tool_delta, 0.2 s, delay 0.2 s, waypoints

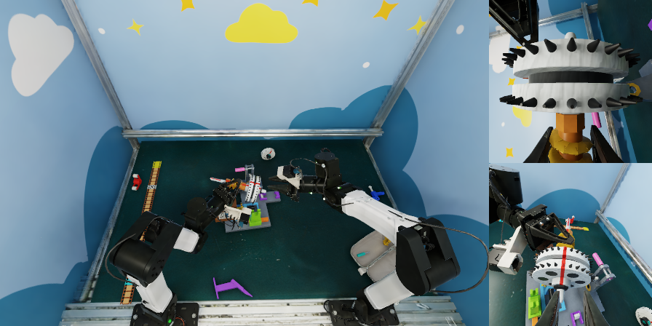R 103 679 463, -93 29 23, 15 -25 96, 25. L -13 715 481, 65 -6 76, -11 98 16, 38. Camera 906, 1 78 63, 100 -2 0

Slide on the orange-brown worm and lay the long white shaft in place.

R470488486501490509501 L498494499502499500490
